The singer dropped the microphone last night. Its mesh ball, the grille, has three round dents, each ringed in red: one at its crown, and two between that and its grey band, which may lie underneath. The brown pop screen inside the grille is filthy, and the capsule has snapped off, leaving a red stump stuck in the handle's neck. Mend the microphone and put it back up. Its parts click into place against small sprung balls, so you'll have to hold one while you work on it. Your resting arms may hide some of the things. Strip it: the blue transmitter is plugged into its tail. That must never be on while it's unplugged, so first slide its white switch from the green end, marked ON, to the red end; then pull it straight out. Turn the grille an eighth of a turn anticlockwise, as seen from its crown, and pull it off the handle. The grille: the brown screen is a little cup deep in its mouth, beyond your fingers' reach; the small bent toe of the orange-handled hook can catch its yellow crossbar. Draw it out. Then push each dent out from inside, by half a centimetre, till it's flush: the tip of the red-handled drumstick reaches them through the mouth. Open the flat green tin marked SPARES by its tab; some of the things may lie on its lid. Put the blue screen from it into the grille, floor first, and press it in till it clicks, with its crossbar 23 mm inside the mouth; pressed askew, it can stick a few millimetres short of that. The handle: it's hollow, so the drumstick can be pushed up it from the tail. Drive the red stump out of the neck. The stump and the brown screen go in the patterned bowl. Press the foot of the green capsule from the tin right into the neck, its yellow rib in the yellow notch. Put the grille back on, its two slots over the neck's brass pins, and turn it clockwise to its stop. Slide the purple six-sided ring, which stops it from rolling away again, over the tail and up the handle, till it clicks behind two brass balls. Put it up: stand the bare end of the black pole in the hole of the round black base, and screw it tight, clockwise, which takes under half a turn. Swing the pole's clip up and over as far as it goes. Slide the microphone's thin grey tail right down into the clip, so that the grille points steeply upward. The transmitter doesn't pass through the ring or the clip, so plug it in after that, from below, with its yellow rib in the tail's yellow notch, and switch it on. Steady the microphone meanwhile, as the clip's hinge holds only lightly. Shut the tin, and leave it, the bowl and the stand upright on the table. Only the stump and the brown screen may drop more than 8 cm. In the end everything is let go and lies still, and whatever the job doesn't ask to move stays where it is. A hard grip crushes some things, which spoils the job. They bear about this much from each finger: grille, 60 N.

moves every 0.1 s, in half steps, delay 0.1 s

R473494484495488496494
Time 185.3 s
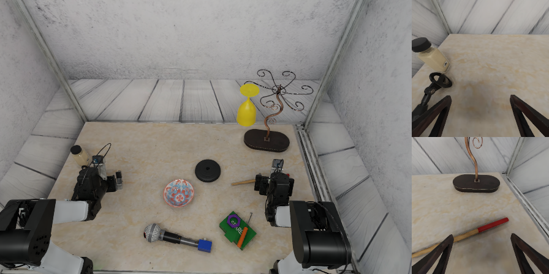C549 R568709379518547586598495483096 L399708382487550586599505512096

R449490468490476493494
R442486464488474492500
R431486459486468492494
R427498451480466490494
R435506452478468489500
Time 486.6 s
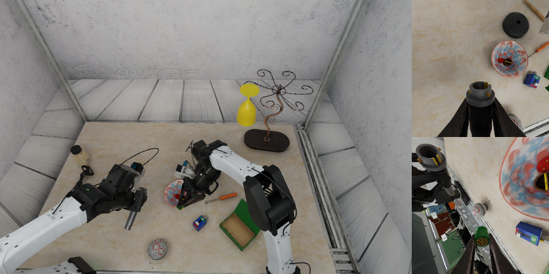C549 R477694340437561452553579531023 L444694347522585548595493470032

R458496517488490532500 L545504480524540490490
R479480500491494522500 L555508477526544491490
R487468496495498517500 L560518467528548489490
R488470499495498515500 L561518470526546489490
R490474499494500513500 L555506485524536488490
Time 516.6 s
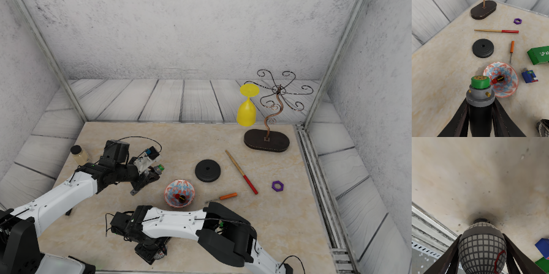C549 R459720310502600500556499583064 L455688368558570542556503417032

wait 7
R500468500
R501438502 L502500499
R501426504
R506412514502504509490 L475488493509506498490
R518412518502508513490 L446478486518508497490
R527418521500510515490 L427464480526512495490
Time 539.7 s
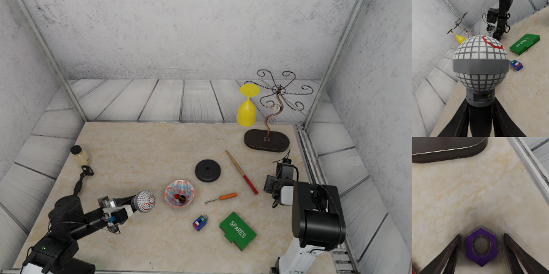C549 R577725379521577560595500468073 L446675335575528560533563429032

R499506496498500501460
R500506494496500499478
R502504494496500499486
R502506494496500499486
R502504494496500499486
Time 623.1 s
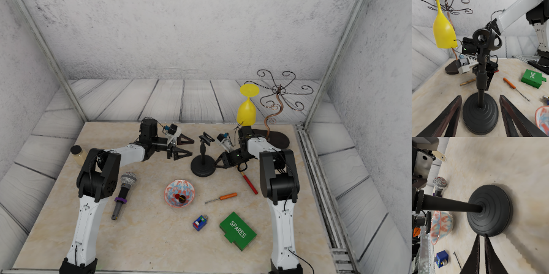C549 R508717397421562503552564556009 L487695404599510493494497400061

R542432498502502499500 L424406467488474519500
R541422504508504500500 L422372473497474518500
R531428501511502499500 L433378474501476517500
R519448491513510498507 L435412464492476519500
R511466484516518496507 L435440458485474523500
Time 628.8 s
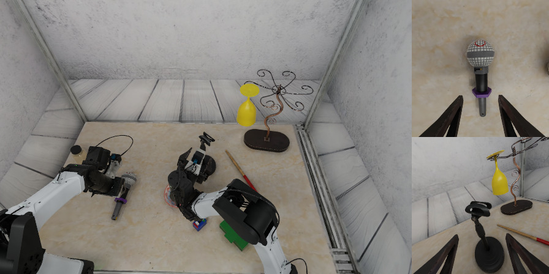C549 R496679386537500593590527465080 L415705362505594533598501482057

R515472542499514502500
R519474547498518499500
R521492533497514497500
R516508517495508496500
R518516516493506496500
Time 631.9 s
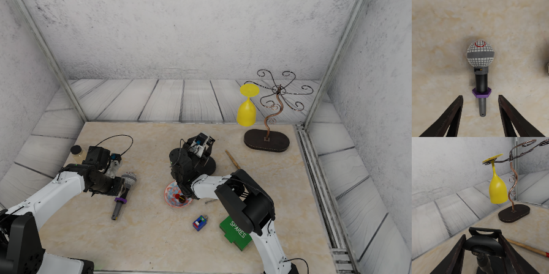C549 R501675400549501587584527453054 L415705362505594534598501482057

R501500498500500500505
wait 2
R501498502496490491500
R502498507491478481500
R500494508487468473500
R499486510485464464500
R497486510485462460500
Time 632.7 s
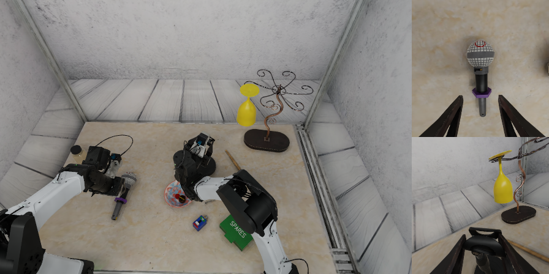C549 R501676401539501592590521461054 L415705362505594534598501482057

R495486511487462459500
R493486508488460457500
R491486508490460455500
R490488505493460454500
R489488503495460455500
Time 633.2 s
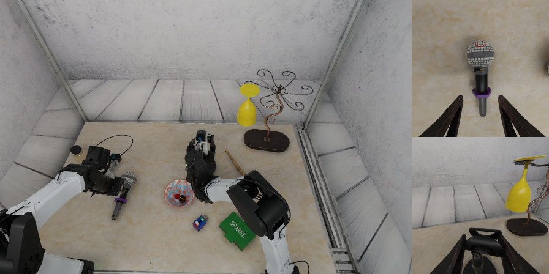C549 R500675403516502599599500484054 L415705362505594534598501482057

R489488501497460453500
R489490501499460454500
R490490499503460455500
R490490499505460456500
R489492495507460456500
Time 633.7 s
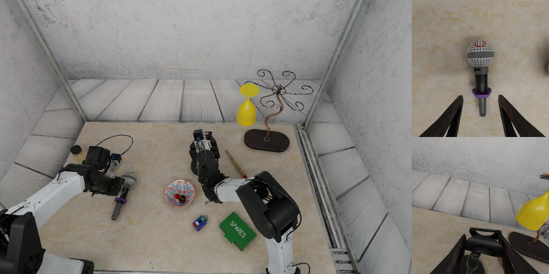C549 R498675404492502600597477508054 L415705362505594534598501482057

R487492494507460456500
R488494492511460455500
R488494490513460456500
R489494486514460458500
R489496486516460459500
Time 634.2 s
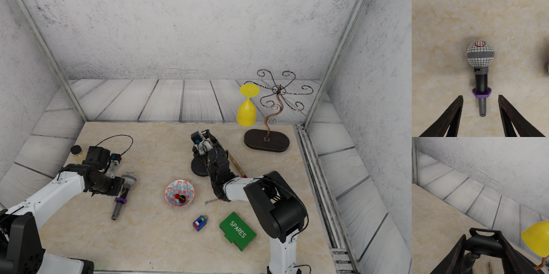C549 R496674404468502595585455529054 L415705362505594534598501482057

R490496485518460459500
R491498483520460460500
R493498481522460461500
R493498481521460463500
R495500482525460464500
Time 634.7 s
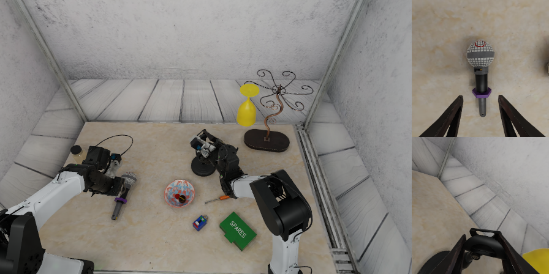C549 R494675402446502584564436542054 L415705362505594534598501482057

R494500479527460466500
R493500481529458467500
R487502480530456469500
R485502481532456470500
R485502481533456472500
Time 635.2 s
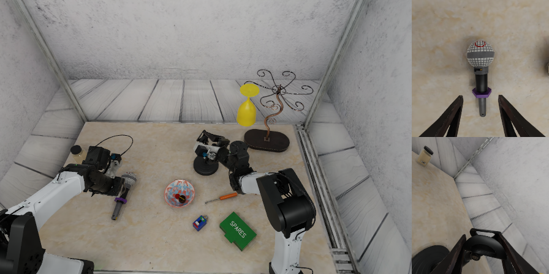C549 R496676400429502571542421544054 L415705362505594534598501482057

R487504480535454475500
R489504480535454475500
R490504485527466481500
R489502486519478487500
R491500489512486493500
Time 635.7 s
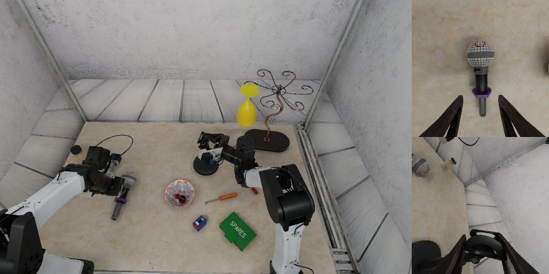C549 R495676398415502553522410537054 L415705362505594534598501482057

R493498494507492496500
R494498498505494497537
R496500501505496497537
R498498501502498499521
R499494502
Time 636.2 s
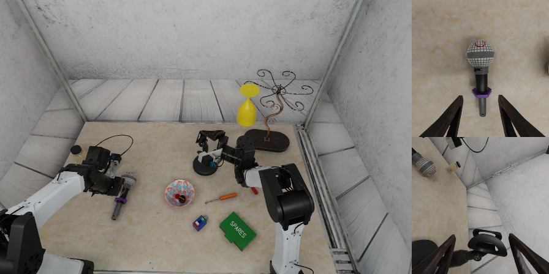C549 R494677397413502549518408535090 L415705362505594534598501482057

R501492502
R501494502
R519496491
R539496480
R553498474
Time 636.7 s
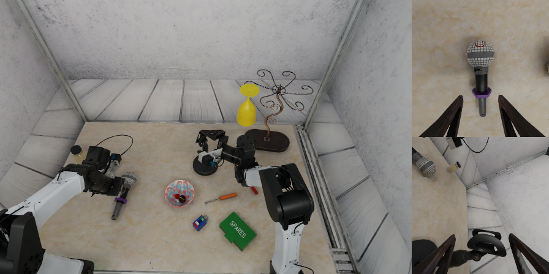C549 R495677397413502549517408535090 L415705362505594534598501482057

R555492470
R542478471508498502500
R532478476510496503500
R526482483508496502500
R522486488506496502500
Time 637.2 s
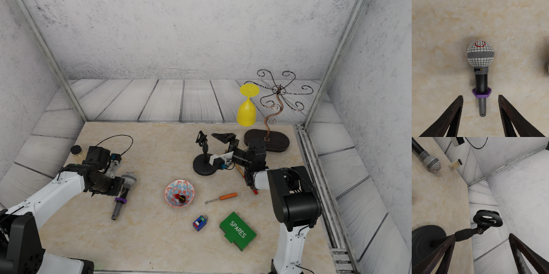C549 R505679395413503550518409537090 L415705362505594534598501482057

R518488489
R516490488
R515492490
R517494491
R515496492
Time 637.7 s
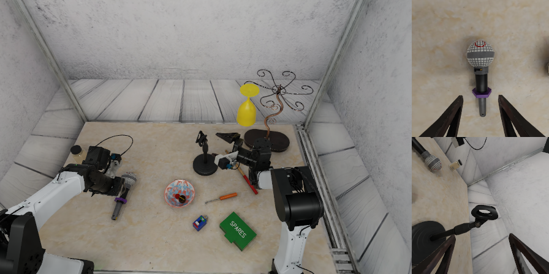C549 R509679395413502549518408536090 L415705362505594534598501482057

R507496492
R503498490
R501498490
R500498492
R500498492
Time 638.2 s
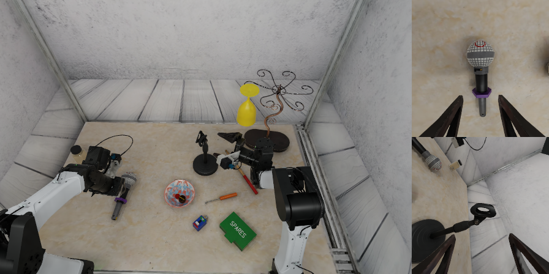C549 R510678395413502549518408535090 L415705362505594534598501482057

R500498492
R500498494
R501494496
R501492498
R501492498
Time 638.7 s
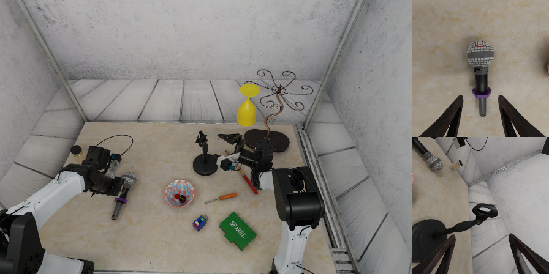C549 R510679394413502549518408535090 L415705362505594534598501482057

R501492498
R500494500
hold
hold
hold
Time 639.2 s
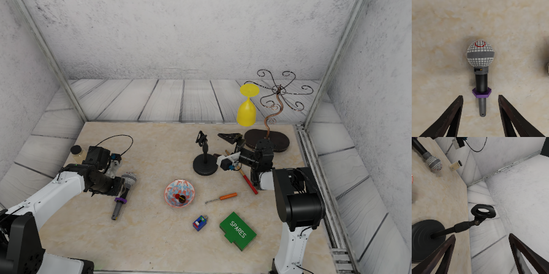C549 R510678394413501549518408534090 L415705362505594534598501482057

L504528507
L506554514498498499500
L504554514
L504558509498496499500
L505546512502494499500
L505546512502494499500
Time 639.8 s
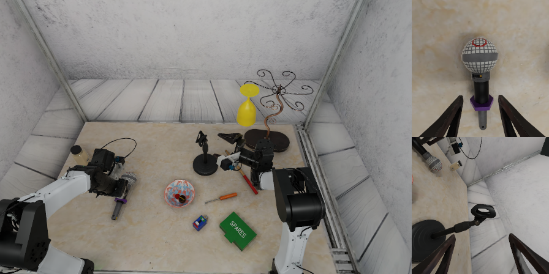C549 R510678394413501549518408535090 L415713364505595532598500483057

L504540507
L501534504
L499528504
L499528502
L499528498
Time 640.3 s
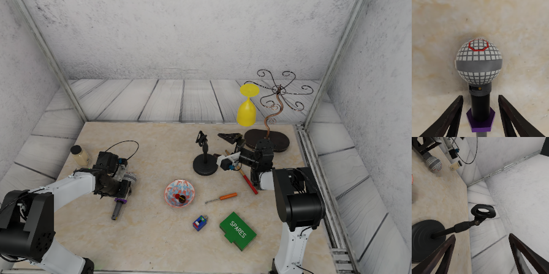C549 R510678394413501549518408535090 L416719366506594533599500484057

L497528495
L497528495
L497526495
L498520493
L498514493
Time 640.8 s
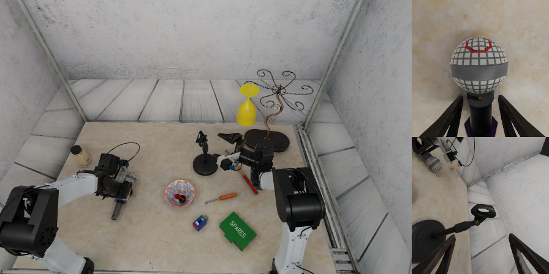C549 R510678394413501549518408535090 L416722367506594533599500484057

L498512491
L496512491
L497512489
L496510491
L498508493
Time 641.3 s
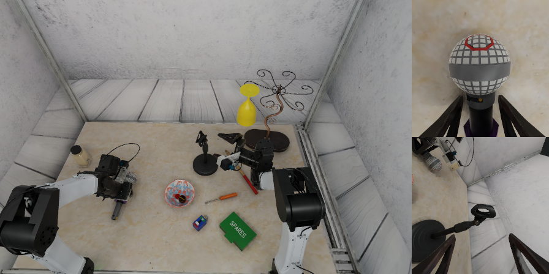C549 R510678394413501549518408535090 L416723367505594533599500484057

L499504498
hold
hold
hold
L502500501500500500460
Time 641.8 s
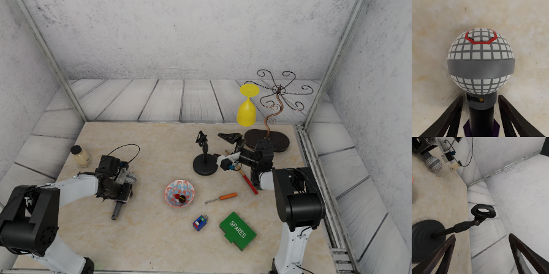C549 R510678394413501549518408535090 L416724366505594533599500485057

L500500500500500500460
L500500500500500500480
L501500498500500500486
L501500498500500500486
L500500500500500500486
R495490488490512505500 L501476498
R488480476482524511500 L501454498
